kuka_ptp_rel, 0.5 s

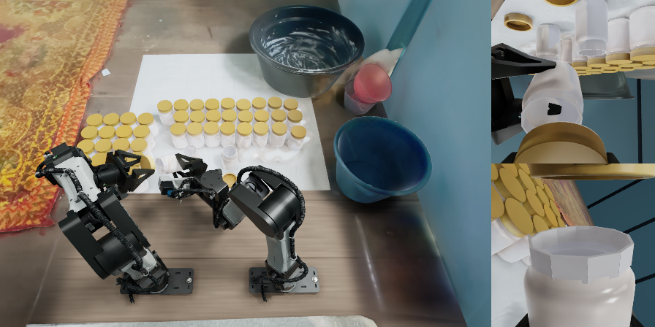R joints 46 103 28 72 0 -61, 310 138 148, 69 72 -4, 37 -31 88, 53. L joints 40 80 60 -69 61 -91, 271 216 197, 58 -66 -48, 76 65 2, 54. Camera -182 -46 891, 55 -3 -83, -1 -100 3

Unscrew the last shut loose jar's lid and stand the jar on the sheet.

R: PTP_REL {A1 -0.08, A2 0.15, A3 -0.09, A4 0.24, A5 -0.08, A6 0.00}
R: GRIP(13.2)
L: PTP_REL {A1 -0.30, A2 0.06, A3 0.04, A4 0.05, A5 -0.15, A6 -0.14}
L: GRIP(13.8)
